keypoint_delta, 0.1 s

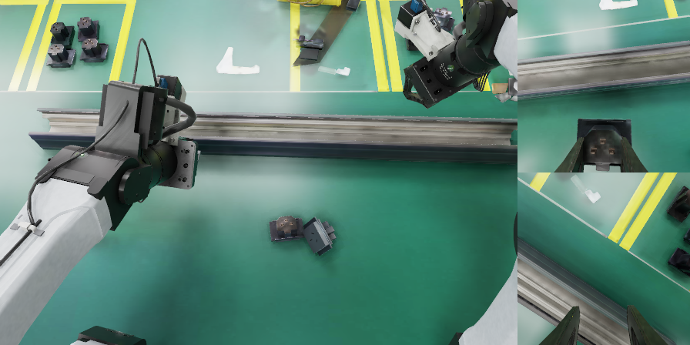R 228 581 437, -18 92 35, 86 -3 52, 45. L -161 577 322, 8 82 57, 98 3 -17, 32. Camera 699, -5 89 44, 100 6 0

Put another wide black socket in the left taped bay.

R482492484498500493482500500 L488489522476492512539494502
